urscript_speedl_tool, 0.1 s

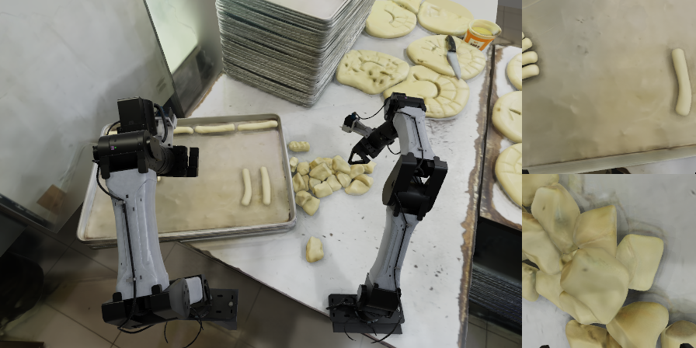R 309 787 544, -38 92 5, 64 22 74, 76. L -213 576 378, 3 88 48, 100 -1 -3, 95. Camera 894, -1 86 52, 100 1 0

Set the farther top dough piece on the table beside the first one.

speedl(in_tool([0.009, -0.001, 0.063, 0.03, 0.00, 0.04]), a=5) # right
rq_move(50) # right
speedl(in_tool([0.000, 0.000, 0.000, 0.00, 0.00, 0.00]), a=5) # left
rq_move(0) # left
